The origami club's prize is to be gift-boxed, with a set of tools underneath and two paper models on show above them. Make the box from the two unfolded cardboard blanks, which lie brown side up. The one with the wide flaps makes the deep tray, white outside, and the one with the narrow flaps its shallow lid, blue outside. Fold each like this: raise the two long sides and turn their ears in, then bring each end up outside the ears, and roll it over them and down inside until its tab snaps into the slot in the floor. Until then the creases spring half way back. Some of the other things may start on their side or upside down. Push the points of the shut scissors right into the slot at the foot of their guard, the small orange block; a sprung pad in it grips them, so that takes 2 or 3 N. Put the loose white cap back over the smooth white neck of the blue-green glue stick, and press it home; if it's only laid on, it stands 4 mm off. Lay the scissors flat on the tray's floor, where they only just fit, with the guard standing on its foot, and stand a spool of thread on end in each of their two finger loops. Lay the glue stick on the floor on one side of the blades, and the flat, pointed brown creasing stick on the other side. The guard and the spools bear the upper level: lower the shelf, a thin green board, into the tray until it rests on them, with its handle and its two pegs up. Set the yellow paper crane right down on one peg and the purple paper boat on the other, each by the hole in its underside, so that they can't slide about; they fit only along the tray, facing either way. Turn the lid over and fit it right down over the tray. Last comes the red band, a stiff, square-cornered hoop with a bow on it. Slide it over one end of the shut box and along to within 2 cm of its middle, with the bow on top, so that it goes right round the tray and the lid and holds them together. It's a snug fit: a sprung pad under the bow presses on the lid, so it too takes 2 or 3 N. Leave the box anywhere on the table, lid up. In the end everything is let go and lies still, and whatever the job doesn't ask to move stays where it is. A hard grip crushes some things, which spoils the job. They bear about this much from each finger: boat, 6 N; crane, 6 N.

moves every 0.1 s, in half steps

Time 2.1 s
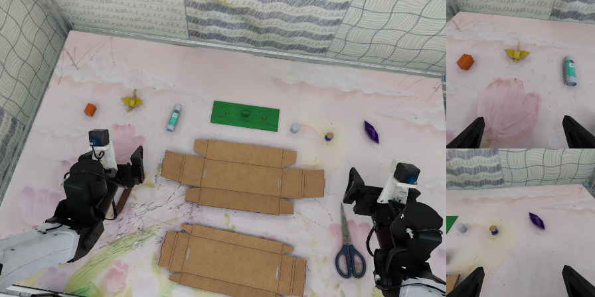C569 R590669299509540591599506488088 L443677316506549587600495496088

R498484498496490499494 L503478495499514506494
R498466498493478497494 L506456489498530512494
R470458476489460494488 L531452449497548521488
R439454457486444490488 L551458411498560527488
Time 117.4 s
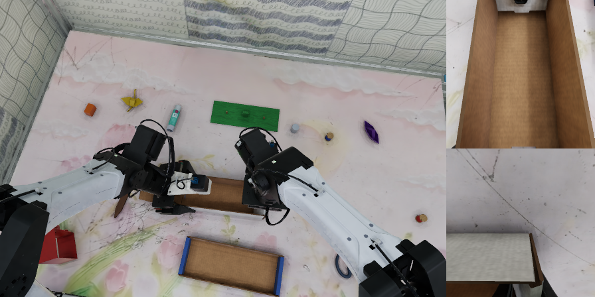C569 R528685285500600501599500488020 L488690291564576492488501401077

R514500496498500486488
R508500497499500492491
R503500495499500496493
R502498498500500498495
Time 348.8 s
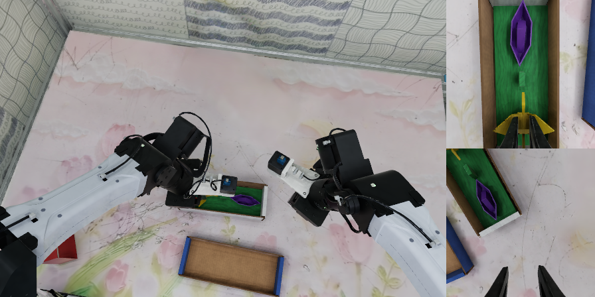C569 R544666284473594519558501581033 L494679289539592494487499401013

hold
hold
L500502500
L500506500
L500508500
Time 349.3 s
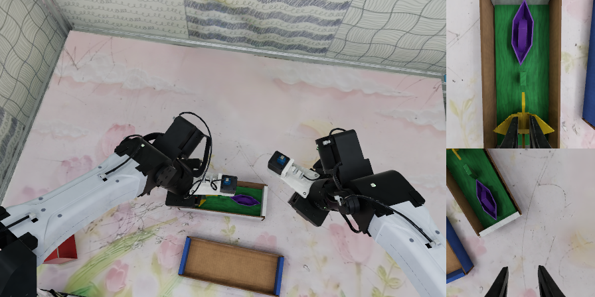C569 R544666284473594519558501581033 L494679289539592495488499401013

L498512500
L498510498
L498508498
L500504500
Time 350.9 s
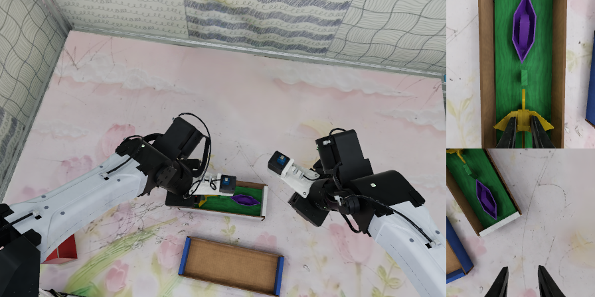C569 R544666284473594519558501581033 L493681289538592494489498401018

L488426502
L493404497502494500500
L496392488502486502500
L491424465495462509500
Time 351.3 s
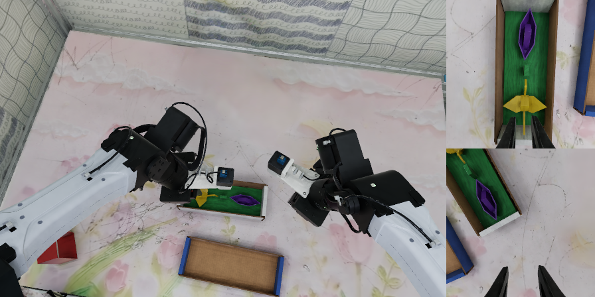C569 R544666284473594519558501581033 L491670290538592497494499400018

L486462446488438516500
L483492430483420519500
L479510426479408523500
L478512435483402523500
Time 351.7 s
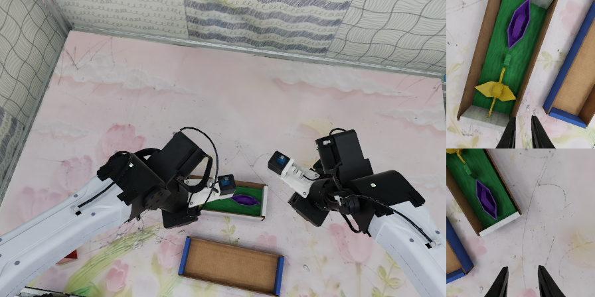C569 R544666284473594519558501581033 L489670278528596500527492404018

L479508440485398522500
L477506443487396522500
L475506443487396522500
L473508439487396522500
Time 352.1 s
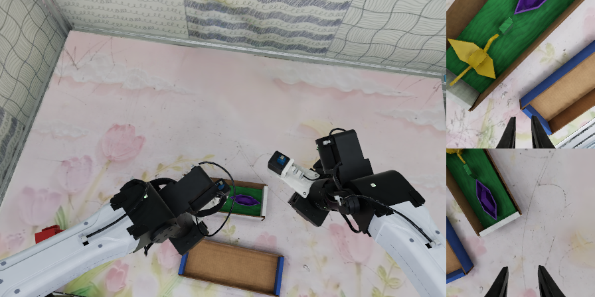C569 R544666284473594519558501581033 L488673269517598502563491423018

L470508438487396524500
L471506444489404522500
L472504452491414522500
L474504461494430517500
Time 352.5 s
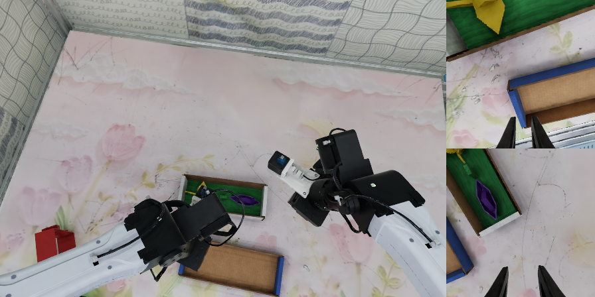C569 R544666284473594519558501581033 L486675258506600500592494462018

L475504469494446517500
L479502479498464512500
L482500489500480510500
L483500493501490510500
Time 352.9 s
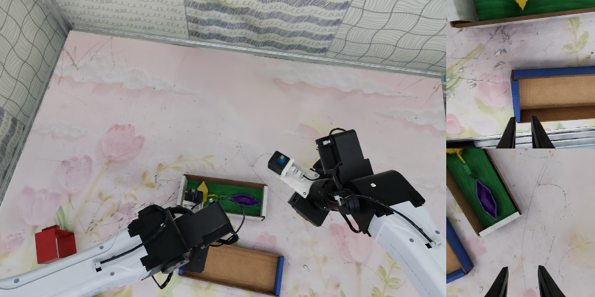C569 R544666284473594519558501581033 L485675256504600499598496479018

L483498494501494508500
L485498494501498508500
L485498494501500508500
L487498496501500508500
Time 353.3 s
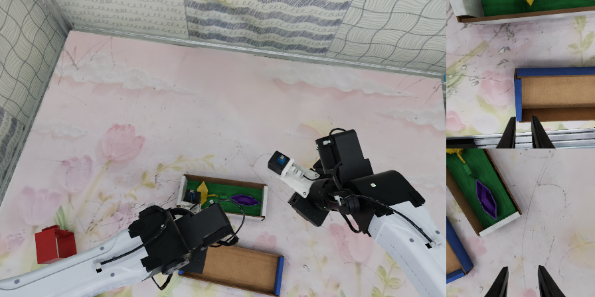C569 R544666284473594519558501581033 L484675255502600499598498480018

L491498497
L496498499
hold
hold
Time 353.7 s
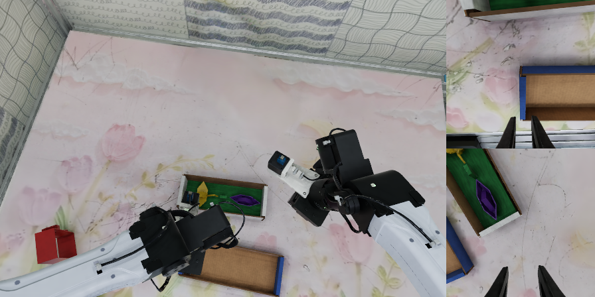C569 R544666284473594519558501581033 L483675255499600499598501481018

hold
L502498502
L502498502
L502498502
L502498502
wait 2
L502518500500500498514
L500534498500498498514
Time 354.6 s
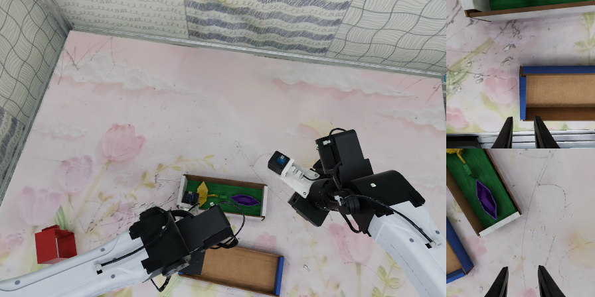C569 R544666284473594519558501581033 L483675255499600499598501481025

L500538498500498498507
L500542498
L504538501
L504538501
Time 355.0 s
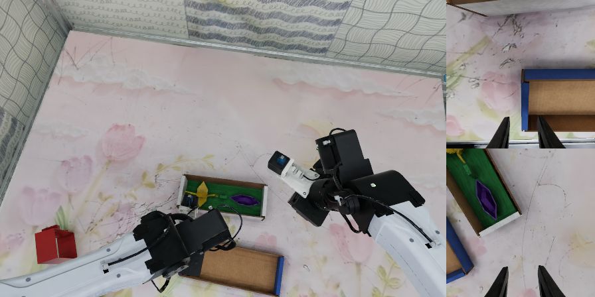C569 R544666284473594519558501581033 L482681254499600499598501481032

L504532499
L504528501
L504526501
L502528502
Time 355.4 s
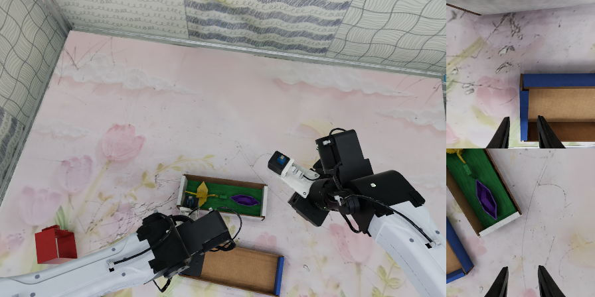C569 R544666284473594519558501581033 L483684254500600500598500481032

L500530500
L500528500
L502522500
L502516500
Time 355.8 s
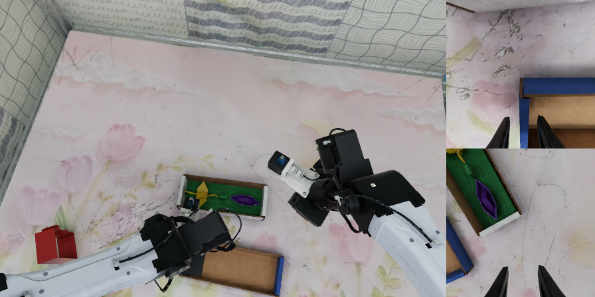C569 R544666284473594519558501581033 L483686254500600500598500481032

L500512500
L498512498
L498512498
L498512498
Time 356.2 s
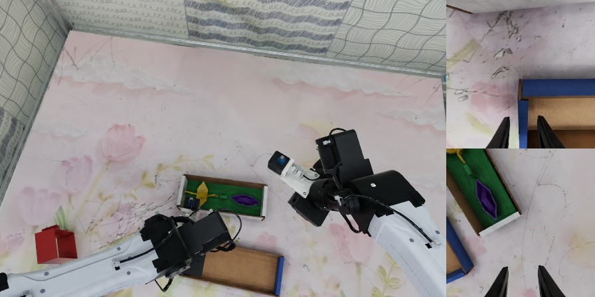C569 R544666284473594519558501581033 L483686254500600500598500481032

L498510498
L500506498
hold
hold
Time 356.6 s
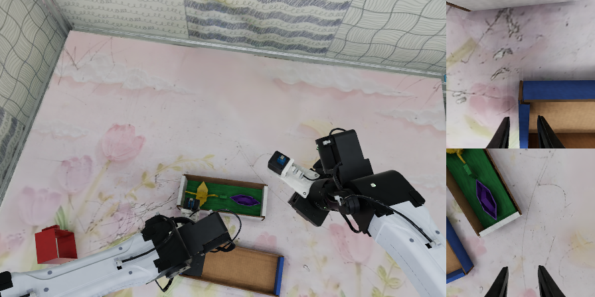C569 R544666284473594519558501581033 L483687254500600500598500481032

L500500498500500500494
L500500498498500500494
L500500498498500500488
L500500500500500500488
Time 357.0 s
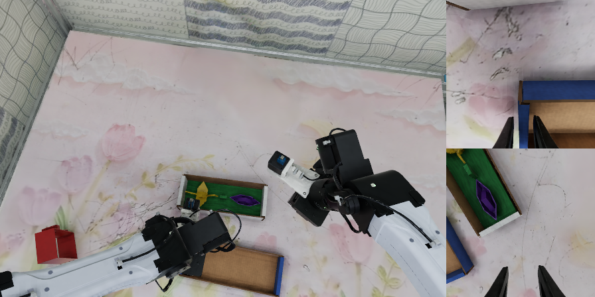C569 R544666284473594519558501581033 L483688254500600499598500481023

L500500500500500500488
L500500500500500500491
L500500500500500500493
L500500500500500500495
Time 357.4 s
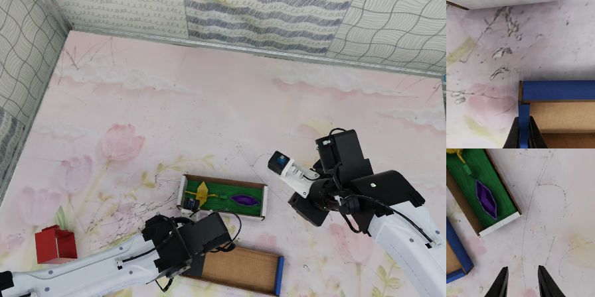C569 R544666284473594519558501581033 L483688254500600499598500481009

L500500500500500500495
R500494498492510511540 L500468500503502495495
R497488494483520523540 L500438500508504489504
R495478491471536539535 L504394514515506480500
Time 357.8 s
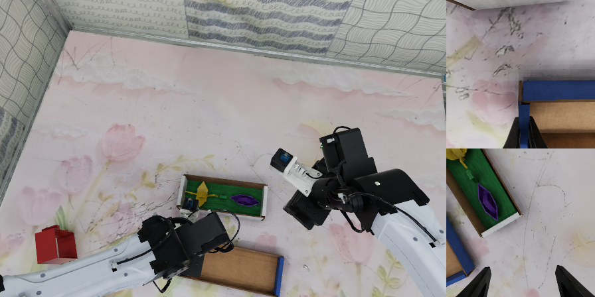C569 R544664284469593518562506578076 L482684254502600501598498481009

R490472485461548550515 L508362527522510470500
R483470480454554558508 L520366566529514463500
R478470477449556562500 L525382599534518460500
R476468475447556565500 L529408623542522455500
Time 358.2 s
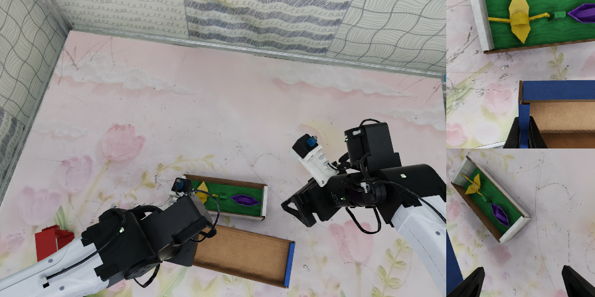C569 R543659283450585513575536556087 L484667264520597513596483478009

R474464478447556567500 L540420629547528448500
R474464478445556567500 L555420633557534435500
R476464473446556569500 L563422634564538428500
R476456477450556568500 L564428632568540425500
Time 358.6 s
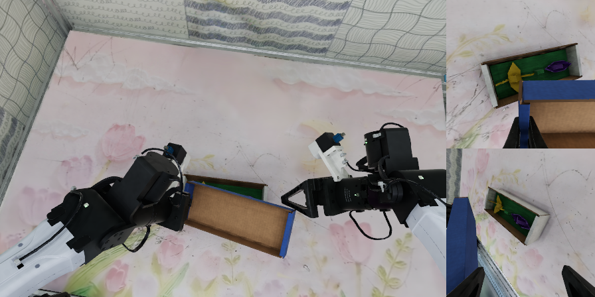C569 R542655281430570512571568520087 L486663282545585527587466465009

R477450481454556568500 L573420637573538420500
R478448487456556567500 L577414648577536418500
R481448495456556567500 L579420646577538422500
R484448500459554565500 L574430639574536428500
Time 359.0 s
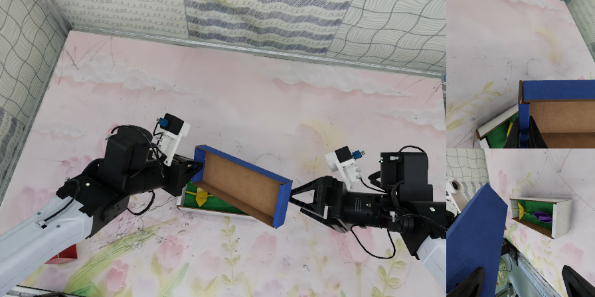C569 R539650278417551521548586483087 L493663304572559538569449448009

R486448504463550562500 L569430633574534430500
R487448508467548560500 L555446595571530437500
R490448512468546557500 L544454566568526443500
R488448516472544553500 L538446535562522452500
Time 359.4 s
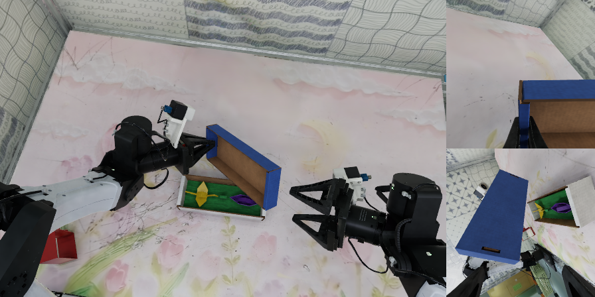C569 R538646276413536534521589459087 L499670317585536538553445435009

R487448518473542551500 L532444511553516462500
R480456525482532539500 L530436497542512471500
R475468532490526528500 L529434494535508478500
R477478536498518516500 L523442494528506484500
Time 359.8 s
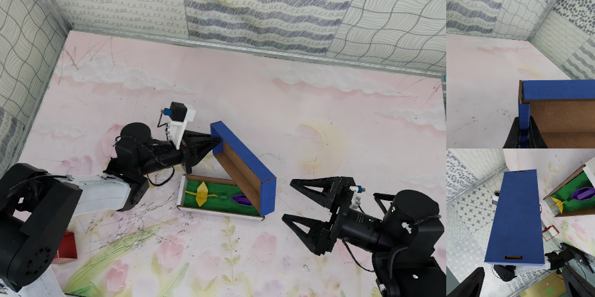C569 R534641278413523544494583445087 L503667319590518539542449425009

R481490533501514510500 L517454495521506489500
R492500526503512504500 L510466499517504491500
R496500517504508501500 L506472499513502494500
R502500512504508501500 L506472499513502494500
